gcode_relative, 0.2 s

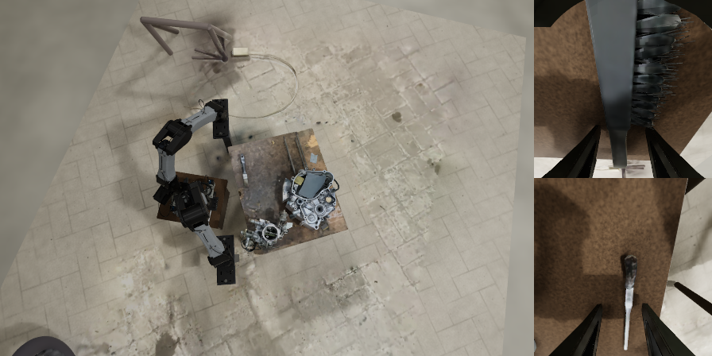R -85 -57 307, 4 16 -99, 98 -21 1, 51. L -229 13 301, 1 1 -100, -98 22 -1, 61. Camera 180 -331 1798, 2 25 -97, 100 -7 0

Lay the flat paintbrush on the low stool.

T1 G91 G1 X-0.3 Y0.4 Z2.5 A0.1 B0.0 C-0.1 S52.0
T2 G91 G1 X0.4 Y0.0 Z3.2 A0.1 B-0.2 C0.3 S61.6
